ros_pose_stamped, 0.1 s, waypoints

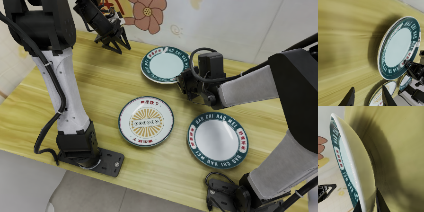R 343 26 38, 53 60 -59, -42 -42 -81, 15. L 386 252 98, 4 -56 -83, 10 -82 56, 39. Camera -79 -13 551, 49 14 -86, 26 -97 0
right_pose: {position: {x: 0.3434, y: 0.0261, z: 0.0378}, orientation: {x: -0.828, y: 0.331, z: -0.152, w: 0.426}}
right_gripper: {position: 0.0149}
left_pose: {position: {x: 0.3858, y: 0.2516, z: 0.0976}, orientation: {x: 0.954, y: 0.055, z: 0.006, w: 0.294}}
left_gripper: {position: 0.0395}

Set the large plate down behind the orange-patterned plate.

right_pose: {position: {x: 0.3529, y: 0.0370, z: 0.0358}, orientation: {x: -0.822, y: 0.300, z: -0.167, w: 0.454}}
right_gripper: {position: 0.0000}
left_pose: {position: {x: 0.3857, y: 0.2516, z: 0.0976}, orientation: {x: 0.955, y: 0.052, z: 0.007, w: 0.293}}
left_gripper: {position: 0.0404}
